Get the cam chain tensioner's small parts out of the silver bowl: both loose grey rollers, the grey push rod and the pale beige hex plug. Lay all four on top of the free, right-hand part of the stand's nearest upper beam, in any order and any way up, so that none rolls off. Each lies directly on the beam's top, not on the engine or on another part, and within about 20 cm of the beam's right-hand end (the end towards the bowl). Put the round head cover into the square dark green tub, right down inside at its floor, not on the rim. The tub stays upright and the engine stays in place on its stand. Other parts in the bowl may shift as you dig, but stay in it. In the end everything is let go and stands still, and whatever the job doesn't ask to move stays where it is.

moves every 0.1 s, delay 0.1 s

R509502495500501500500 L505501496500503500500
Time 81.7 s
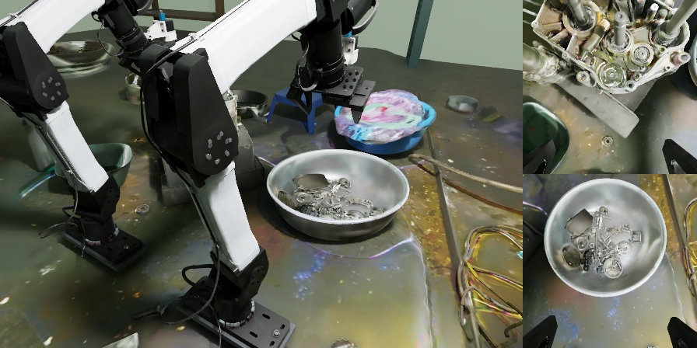C531 R532557403527586544585500447095 L433557464526587541584500446095

R518505491500502500500 L510503493499505500500
R529508485500503501500 L516505488499509499500
R534512484500502501500 L520505485499511499500
R533512486500500501500 L521504484500512498500
R532512487500499501500 L526502480500515497500
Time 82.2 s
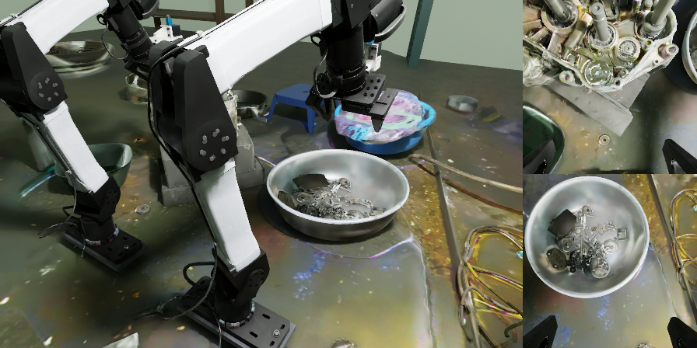C531 R542560396530586540581500441095 L438559461528588537580500440095

R533510487501499501500 L529503477500517497500
R532509487 L531504477500518497500
R534508487502499500500 L532505477500518497500
R534506488502499499500 L532506478499518497500
R534504489502499499500 L531505479499518496500
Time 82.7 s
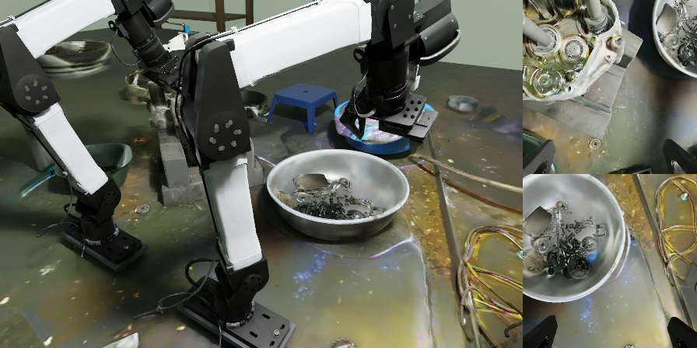C531 R556566388530588537577501437095 L449562452536589529566498425095

R536502488502500498500 L531505480499518496500
R537503487503500498500 L532507480499519496500
R535503487503500498500 L532508481499519496500
R532503488502500499500 L536510480498521497500
R530501490502500499500 L539512480498522497500
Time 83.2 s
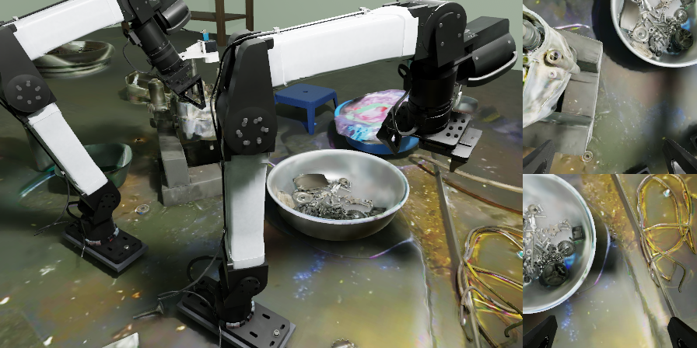C531 R571570381531588535574501433095 L460565444544588518546495412095

R521499494 L532510484498518497500
R515498497 L532512484498519497500
R510498498503499499500 L535512482498520496500
R508497500503499499500 L533511483498519497500
R505497501 L535513483497519497500
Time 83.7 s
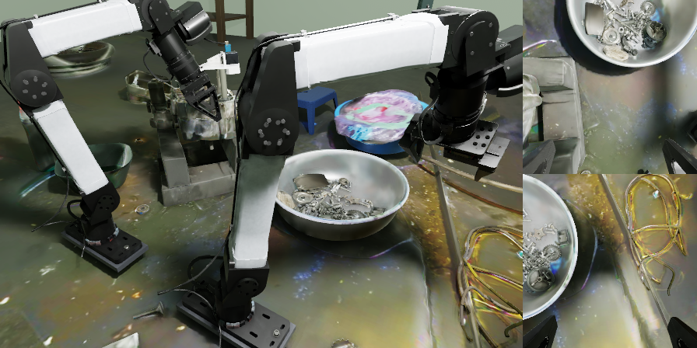C531 R579572377533588535573500431095 L472570438547588505524493403095

R503497502 L536514483497519496500
R502497503502498500500 L535513483497519496500
R502496503502498500500 L538514483497520496500
R501496503 L539516483497521496500
R500497503 L537513484498520496500
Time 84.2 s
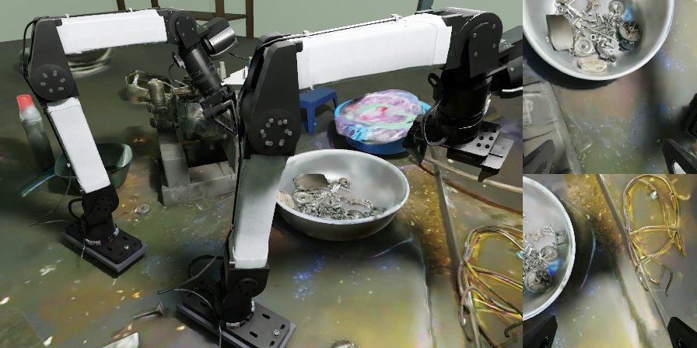C531 R580572377533588535573500431095 L484577432547588492502489401095

R500498503 L539511485498521495500
R500498503 L541508487498521493500
R500498502 L538506488498520493500
R500498502 L538510488498521494500
R500498503 L538512487497522494500
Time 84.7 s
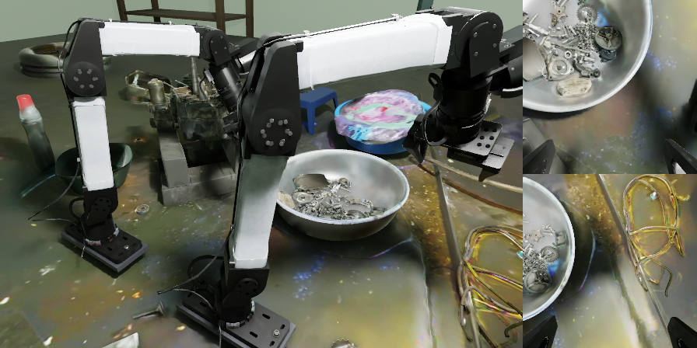C531 R580571377533588535573499432095 L497586428544587478479486403095

R500498503 L535509488497520494500
R500497503 L535512487497521495500
R500498502 L536513486496522495500
R500498503 L532511486496520495500
R500498503 L530515484495521497500
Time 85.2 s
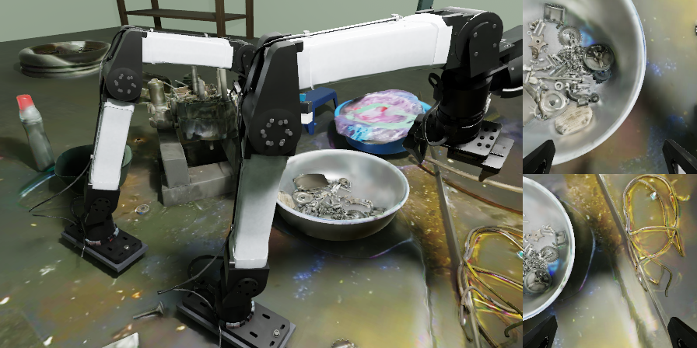C531 R580571377533588535573499432095 L512593427541585468457487411095

R500498503 L529517483495522498500
R500498503 L527513484495521497500
R500497503 L524519481494522499500
R500498503 L521523480493523500500
R499498502 L517519482494520500500
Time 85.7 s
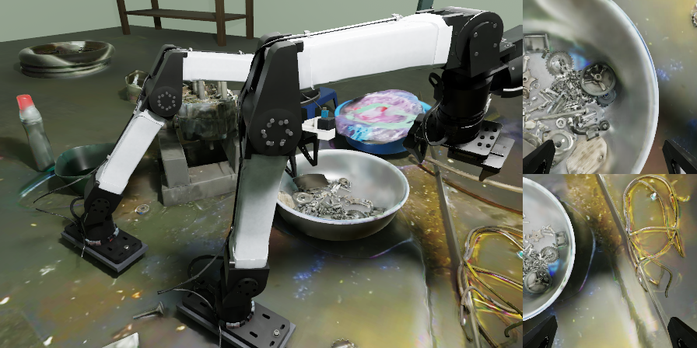C531 R580571377533587535573500432095 L525601425535583458437488424095

R498499501 L513526480493515501500
R499499501 L510528479493511503500
R499499501 L508518482494507501500
R499499501 L509520484495505501500
R499499501 L506520485495503501500
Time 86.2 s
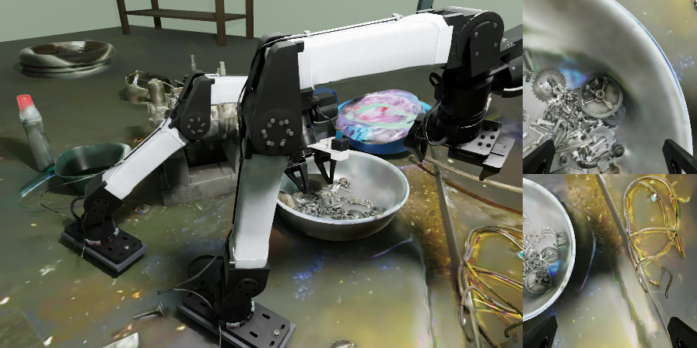C531 R580571377533587536573500432095 L533611422529583452426487434095

R499499501 L508523486495502501500
R499499501 L506521488495502501500
R498499501 L504522488494501502500
R498500501 L502520488494501502500
L502519488494501502500
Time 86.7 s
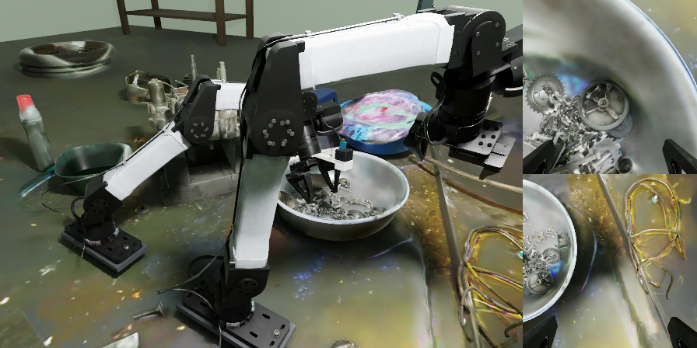C531 R580571377533587537574501432095 L536617420529583452425489435095

L502519488494501503500
L501518488494500503500
L501517488494500503500
L501514488495500503500
L501514488495500503500
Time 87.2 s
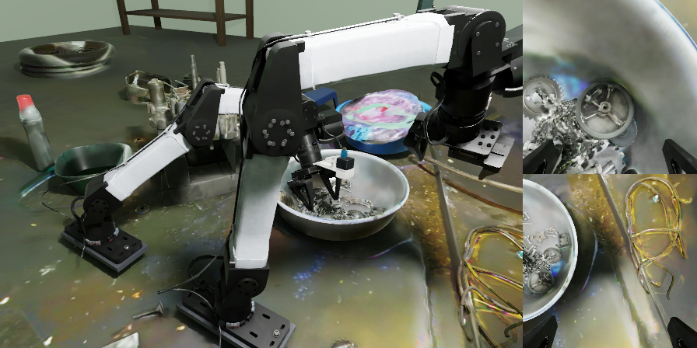C531 R580571377533587537574501432095 L537621419529582451424489436095

L499513489495500503500
L498511490495500503500
L496509491494500503500
L497507491494500503500
L496507491494500504500
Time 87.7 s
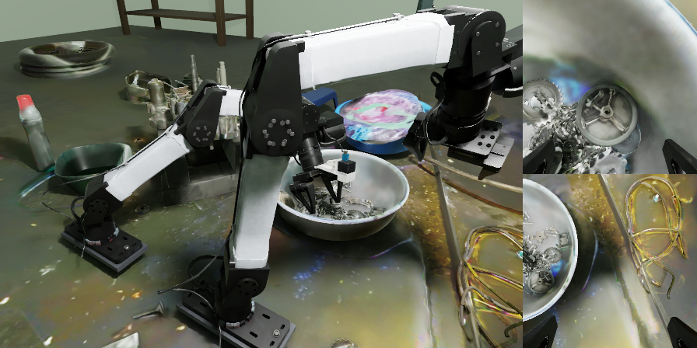C531 R580571377532587537574501432095 L538623418529582451424489436095

L496506491494500504500
L497506491495500503500
L498505492495500503500
L498504492495500503500
L497504492495500503500
L498503492495500502500
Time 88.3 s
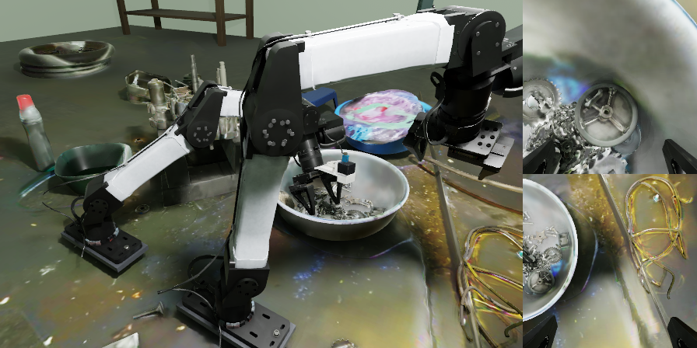C531 R580571377532587537574501432095 L538624418529582451424489436095

L498503492495500502500
L498503492495500502500
L499505490494501501500
L501507489493501500500
L501508488493502499500
L502510487493502499494
L503510487492503498494
L503509487493503498500
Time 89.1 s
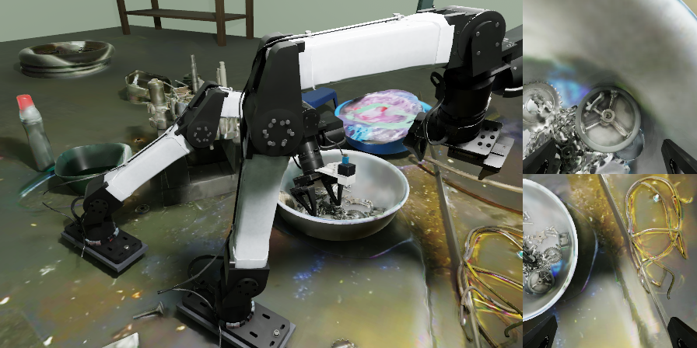C531 R580571377532587537574501432095 L539625418530581450424489436091

L503511486492504498500
L502514486492505498500
L501514486492505498500
L501514486493504499495
L501513486494504499495
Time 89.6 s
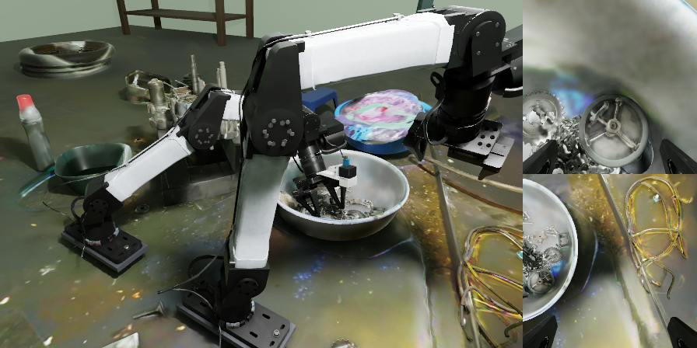C531 R580571377532587537574501432095 L541627417533578447422492438088

L500511487494503500500
L499513486494503501500
L498515487494503502500
L498517487494502502500
L498518487494502503500
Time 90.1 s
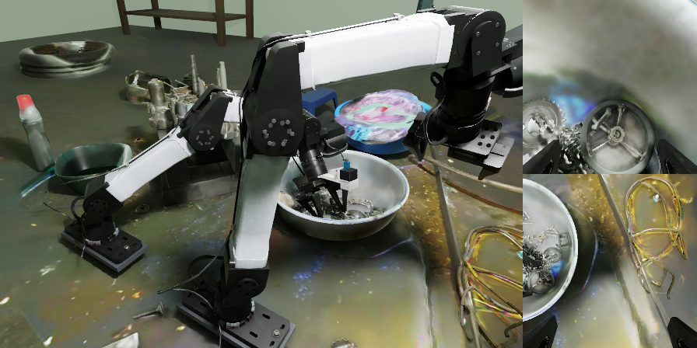C531 R580571377532587537574501432095 L542629416534577446421493439085

L498514488494502502500
L497511489495502502500
L497507489495502502500
L497506490495502502500
L497506490495501502500
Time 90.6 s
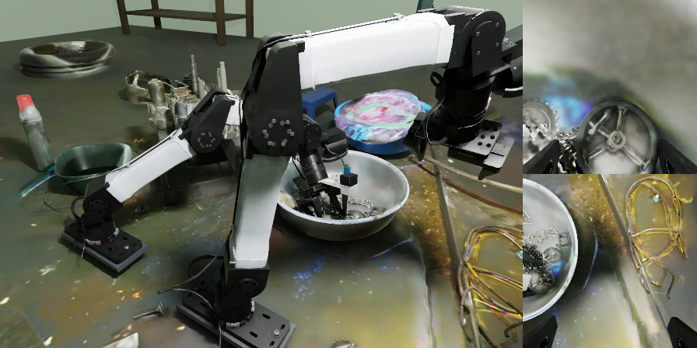C531 R580571377532587537574501432095 L543631415534577446420492440085

L497506490495501502500
L497506490495501502500
L496506490495502502500
L496506490495502502500
L496505491495501502500
L496506492496501503500
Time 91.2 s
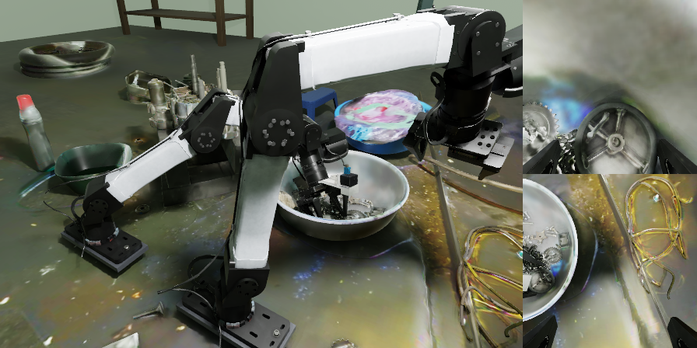C531 R580571377532587537574501432095 L543631415534576445420492440085

L496506493496501503495
L496505493496501502495
L497504494496501502490
L497504494496501502490
L497504494496501502490
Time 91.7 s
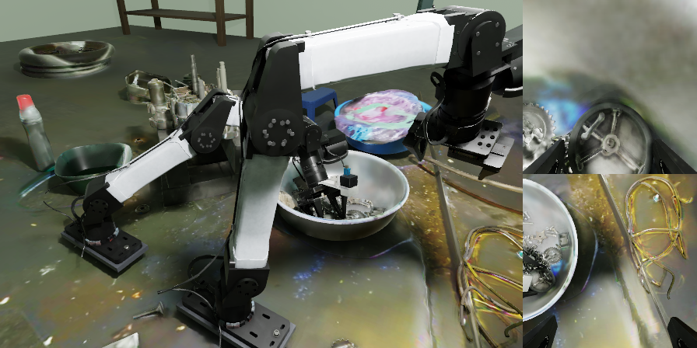C531 R580571377532587537574501432095 L543632414534576444420492441075

L497504495497501502490
L497504495497501502490
L496505494497501503490
L495505494497501503490
L495505494497501503490
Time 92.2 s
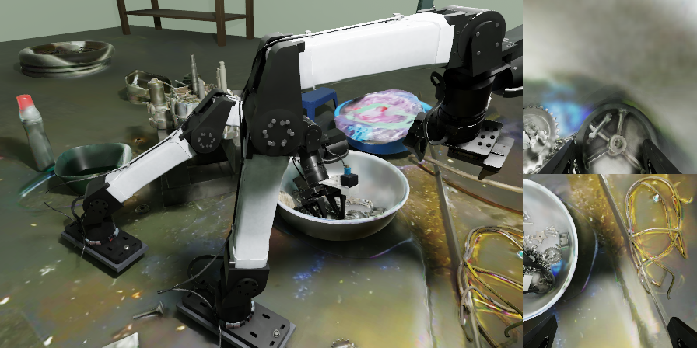C531 R580571377532587537574501432095 L544631414535575444420493441057

L495505495497501504490
L494505494497501504490
L494505494497501504490
L493505494497501504490
L493505494497501504490
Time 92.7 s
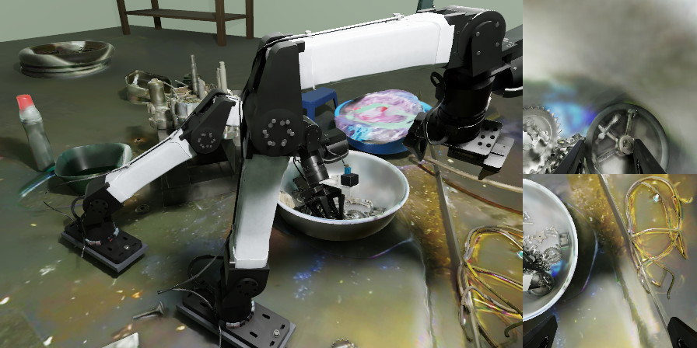C531 R580571377532587537574501432095 L544631414535575444420493441040

L494506495497501504490
L495505495498500503490
L496506496498500503490
L496506497498500503490
L497506497499500503490
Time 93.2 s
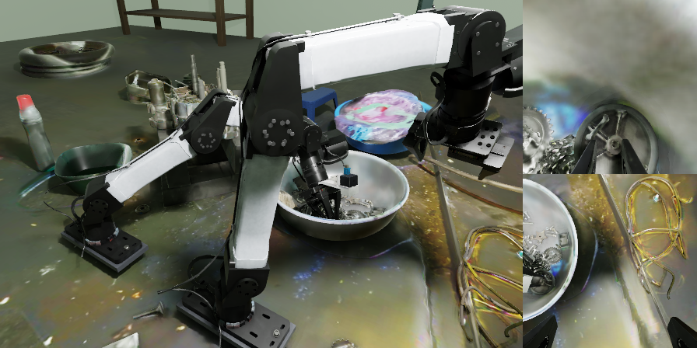C531 R580571377532587537574501432095 L543631413533575443420491441021

L497506498499500502491
L497506499499500502493
L497506499499500502494
L497506499499500502495
L497506499499500502495
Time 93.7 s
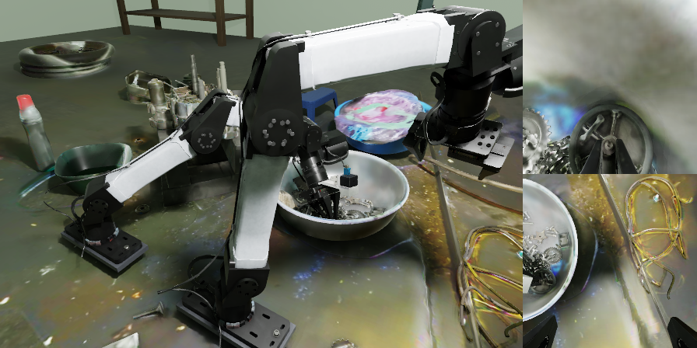C531 R580571377532587537574501432095 L543631413533575442420490441013

L497506499499500502505
L497505499
L497505499
L497505499
L497505499
L497505499
L497505499
L497505499
L497505499
L497505499
L497505499
L497505499
L497505499
L497505499
L498505499
L498505500
L498505500
L499505500
L499505500
L499505500
L499505500
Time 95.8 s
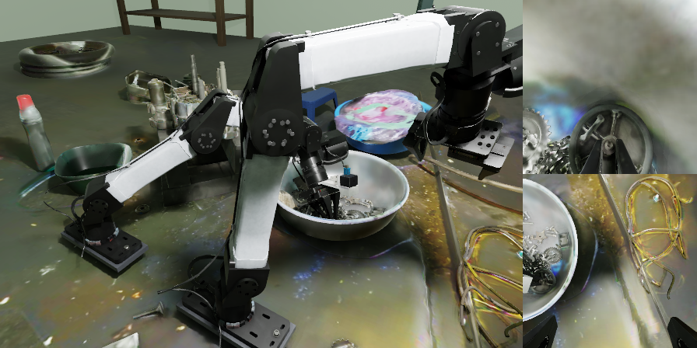C531 R580571377532587537574501432095 L543631413533574442420490441013

L499504500
L499504500
L499504500
L499504500
L499504500
L499504500501500502514
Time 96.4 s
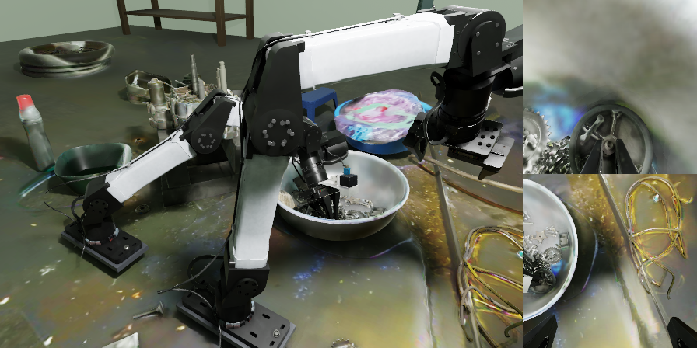C531 R580571377532587537574501432095 L543631413533574441420490441013

L499504500501500502510
L498504500501500502506
L497504500
L497504500
L497504500
L498498499
L498493498
L499489497501500502509
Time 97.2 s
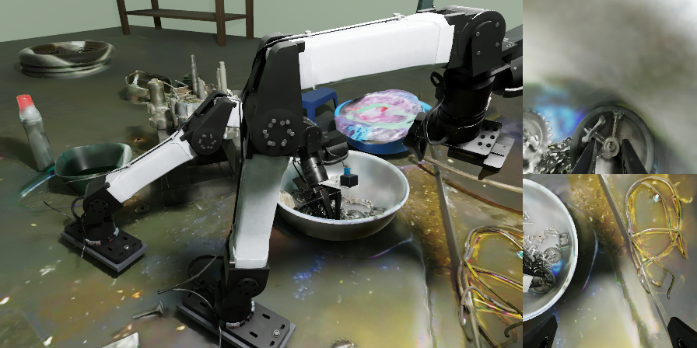C531 R580571377532587537574501432095 L543632413533574441420490442024

L499486497501500502509
L500487497502500501540
L501487498502500500540
L502487499502500499536
L503487500502499499517
